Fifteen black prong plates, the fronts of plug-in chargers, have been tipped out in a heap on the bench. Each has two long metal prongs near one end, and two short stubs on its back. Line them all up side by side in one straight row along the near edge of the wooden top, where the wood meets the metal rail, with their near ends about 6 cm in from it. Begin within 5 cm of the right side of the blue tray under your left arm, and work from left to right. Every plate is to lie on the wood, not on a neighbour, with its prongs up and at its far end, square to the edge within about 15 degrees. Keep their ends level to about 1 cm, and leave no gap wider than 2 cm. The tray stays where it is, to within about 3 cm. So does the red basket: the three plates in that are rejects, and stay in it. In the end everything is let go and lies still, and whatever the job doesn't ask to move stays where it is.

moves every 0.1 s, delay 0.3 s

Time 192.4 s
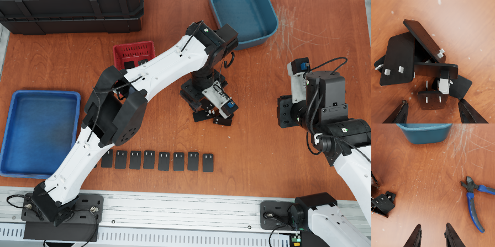C574 R563683318489581557598500518031 L515711323512596474425492434061

L503501501
L502501501
L502501500
hold
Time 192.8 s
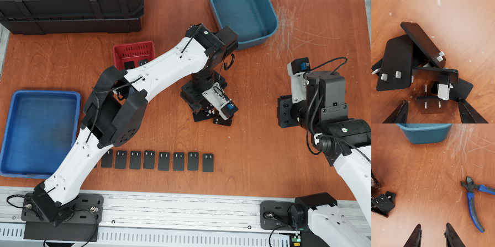C574 R563683318489581557598500518031 L515711323513596475425493435061

hold
L501501500501500500494
L501501500500500500494
L500500499500500500489
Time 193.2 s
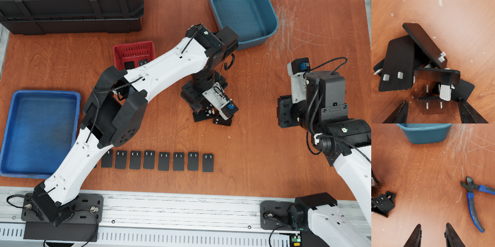C574 R563683318489581557598500518031 L515711323514596475425494434061

L498500498500500501489
L498500499499500501489
L497500499499500501489
L497500499499500501489
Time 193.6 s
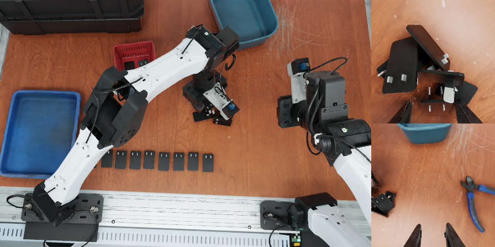C574 R563683318489581557598500518031 L516712323515596476425496434050

L498500500500500501489
L499500501500500501489
L499500501500500501489
L499500501500500501489
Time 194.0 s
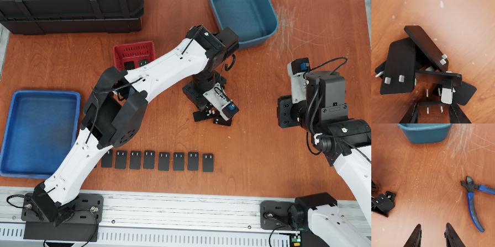C574 R563683318489581557598500518031 L516712323515596476425495434033

L499500501500500501494
L499500501500500500494
L500495502500500500494
L500490502501500500504
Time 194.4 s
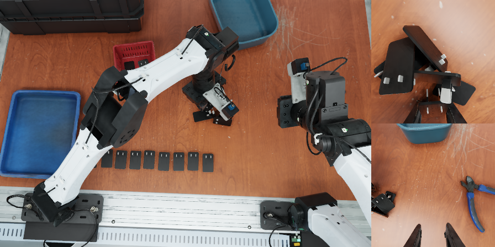C574 R563683318489581557598500518031 L516711323514596476425494434028

L500479502
L500472501
L500464501
L499462500
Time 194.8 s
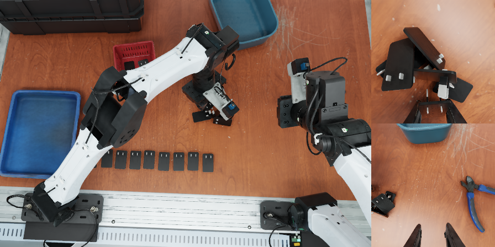C574 R563683318489581557598500518031 L516710323514596475425494435028

L497474498
L495487496
L495496496
L498498498
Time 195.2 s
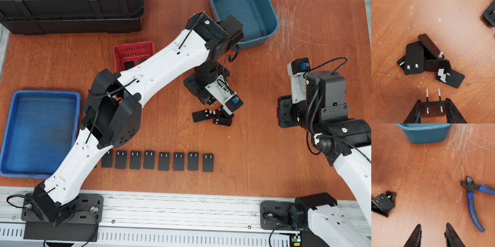C574 R563683318489581557598500518031 L517700324515596477425496434028

L499498500
L500498501
L500498501
L500498501
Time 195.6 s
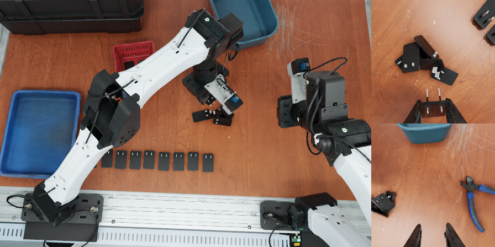C574 R563683318489581557598500518031 L516698323514596475425494435028

L501498501
L501498501
L501498501
L501498500
L501498500
L501498500
R496500500501491501500 L502497501498493496500
R491500499502483503500 L502495501495485492500
R486500499504476504500 L504493499492480489500
R482498500506472505500 L508491499491477486500
R479496501508469506500 L510491502490475484500
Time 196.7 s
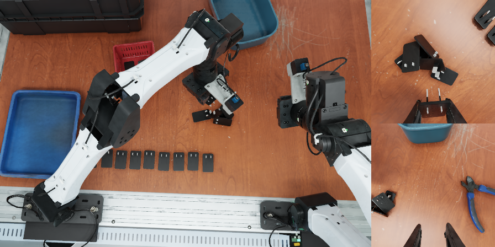C574 R563683318488582557598500520031 L515698322514596475426493433028

R478494501510468507500 L511492501489475484500
R477495501512468508500 L513492501487476484500
R476495500513468508500 L514491501487476484500
R475495500513468508500 L514490501485477484500
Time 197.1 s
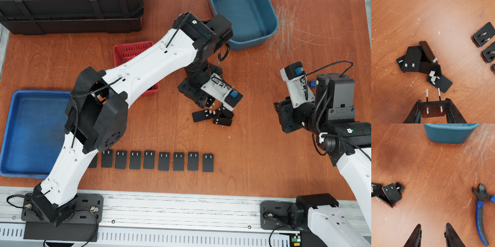C574 R561684317473580554591503541031 L515697320527592472441492420028

R476494501514468509500 L513489500485477484500
R476494501515469509500 L513488501484478483500
R477494500516470510500 L512487501483478483500
R477493498518470510500 L513487502482479483500
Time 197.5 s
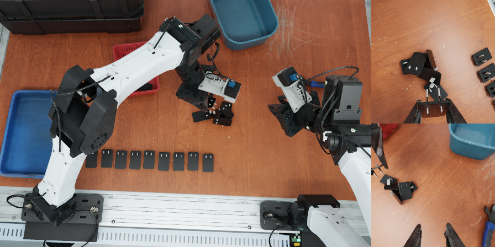C574 R556685316455573551577503564031 L516696318542585468460486409028

R478493498519471511500 L513486503482480483500
R479492498520472512500 L512486502481481484500
R479492498520472512500 L512485502481481484500
R479491498521473513500 L511484502481482483500
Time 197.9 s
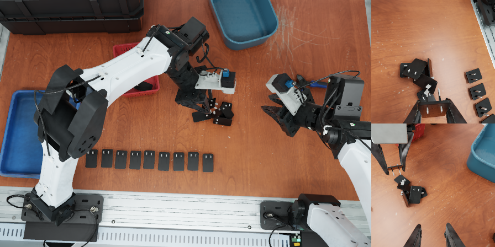C574 R552685316438564546559499581031 L517695316557575466479474406028

R480490497522474513500 L511483502480483483500
R480490496522475514500 L511482503480484483500
R481490496523476515500 L511481504480485482500
R482490496523477516500 L510481504480486482500
